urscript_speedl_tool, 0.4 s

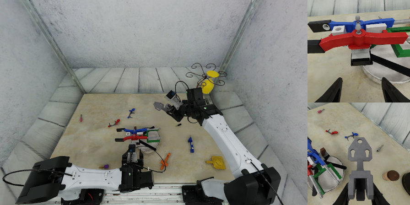R 91 530 406, -56 65 51, 64 -5 77, 34. L -107 681 238, -5 41 91, 100 3 4, 58. Camera 792, 0 75 66, 100 0 0

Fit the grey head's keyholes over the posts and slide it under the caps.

speedl(in_tool([0.063, -0.180, 0.129, 0.90, -0.10, -0.84]), a=5) # right
rq_move(255) # right
speedl(in_tool([-0.005, 0.003, 0.001, -0.02, -0.01, -0.01]), a=5) # left
rq_move(101) # left
